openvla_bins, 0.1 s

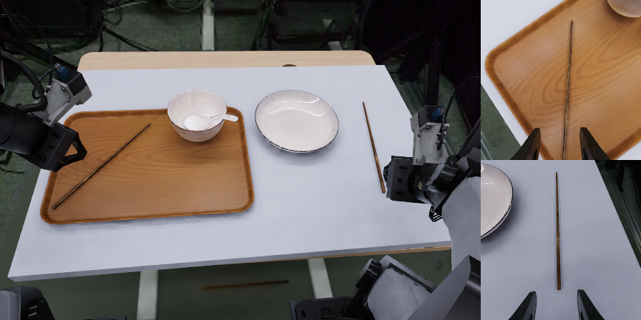R 280 24 594, 1 -11 99, 100 8 0, 41. L -287 -19 572, 18 19 97, 87 43 -25, 41. Camera 550, 5 -59 -80

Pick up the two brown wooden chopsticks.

128 129 129 129 128 129 111 128 129 130 129 129 129 111
